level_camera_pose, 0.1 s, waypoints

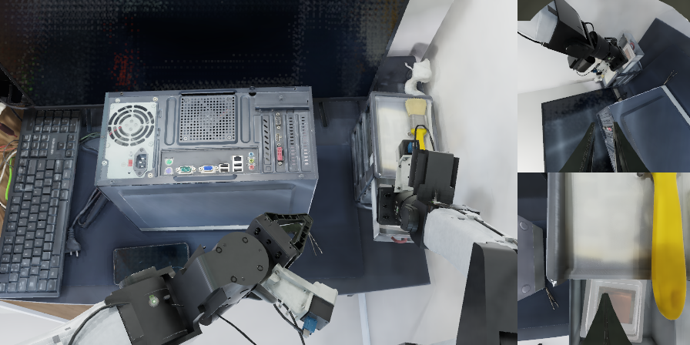R 261 820 277, 5 90 44, 100 -4 -4, 0. L 57 608 167, 67 45 58, -35 89 -29, 25. Camera 952, 0 93 38, 100 0 0
R565705319505590544600496496000 L514652292567545558465589471025

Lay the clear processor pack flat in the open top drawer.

R565698317504590544600497496000 L514652292567545558465589471026
